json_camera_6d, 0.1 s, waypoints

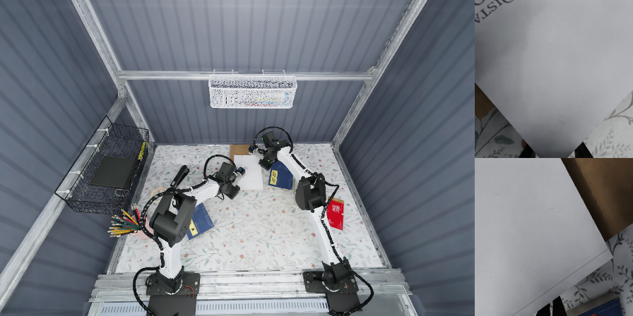R 143 35 1084, -20 34 92, 53 -75 39, 0. L -14 160 984, 35 25 90, 73 53 -43, 32. Camera 913, 0 -63 -78
{"right": {"position": [0.143, 0.035, 1.084], "rotation": [-0.823, -0.567, 0.034, 0.532, -0.749, 0.393], "gripper": 0.000}, "left": {"position": [-0.014, 0.160, 0.984], "rotation": [0.581, -0.814, -0.005, 0.733, 0.526, -0.431], "gripper": 0.032}}

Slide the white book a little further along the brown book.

{"right": {"position": [0.154, 0.029, 1.078], "rotation": [-0.824, -0.566, 0.016, 0.526, -0.755, 0.392], "gripper": 0.000}, "left": {"position": [-0.023, 0.164, 0.973], "rotation": [0.585, -0.811, 0.000, 0.731, 0.527, -0.435], "gripper": 0.046}}
